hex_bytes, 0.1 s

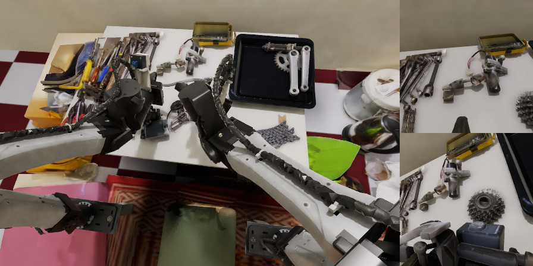R -9 466 281, -7 55 83, 88 42 -21, 77. L -168 465 349, 16 30 94, 98 6 -18, 0. Camera 618, -6 94 32, 100 6 0

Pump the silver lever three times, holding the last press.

8007FD8058008008009B07958018227F07F1808FE9
